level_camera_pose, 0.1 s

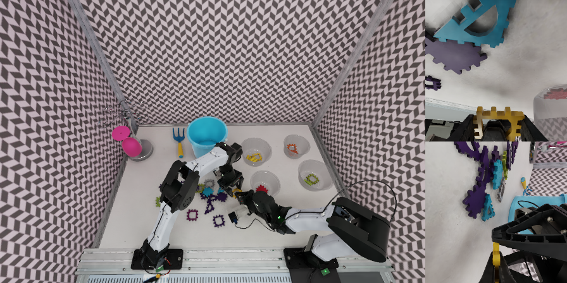R 103 820 346, -58 48 65, -33 -87 36, 4. L 93 822 362, 31 88 -36, 74 2 67, 51. Camera 892, -1 78 63, 100 1 0
R526705337442548565467413536004 L523706341531588464574502567051

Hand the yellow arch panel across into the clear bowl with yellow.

R526705336441549564466413536000 L521703341529588463575503566067
